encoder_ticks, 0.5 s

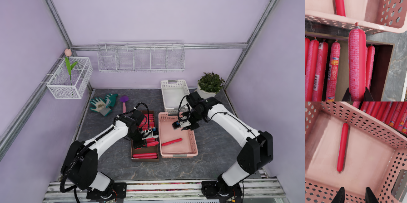R joints 25 95 84 -67 -20 -90, 285 -109 154, 3 40 -92, 89 40 20, 28. L joints -30 86 61 -57 24 47, 206 103 94, -10 -41 -91, -97 -17 18, 16. Camera -113 67 870, 64 -1 -77, -2 -100 0
2333,3126,2999,1282,1823,1024,28,1704,3030,2739,1399,2318,2577,16

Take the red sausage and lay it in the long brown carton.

2311,3225,3110,1141,1833,1053,28,1657,2949,2671,1436,2216,2629,10
